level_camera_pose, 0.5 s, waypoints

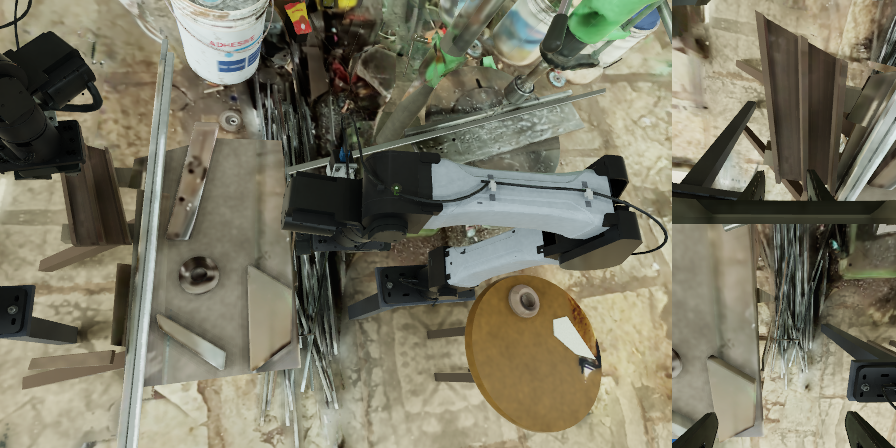R 148 590 195, 0 98 17, 99 -2 11, 92. L -273 650 284, -2 100 3, 96 1 29, 33. Camera 747, 24 91 33, 97 -25 0
R537647299500598517599498511092 L432662321498600503596501529033

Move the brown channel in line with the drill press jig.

R528657285501600509600498507092 L436666320499600499594502533032
